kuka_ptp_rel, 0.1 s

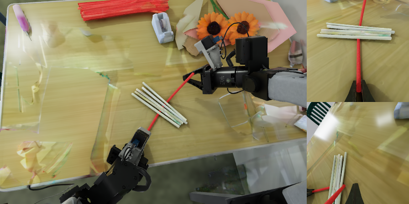R joints 4 104 51 0 -46 -3, 386 -164 60, 37 74 -55, 52 -66 -54, 0. L joints -62 105 24 49 -18 -11, 227 -1 13, 66 -56 -51, -65 -76 0, 9. Camera 119 36 621, 34 -14 -93, -18 -98 9

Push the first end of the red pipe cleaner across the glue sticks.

R: PTP_REL {A1 0.04, A2 -0.01, A3 0.06, A4 -0.13, A5 0.15, A6 0.07}
L: GRIP(8.3)
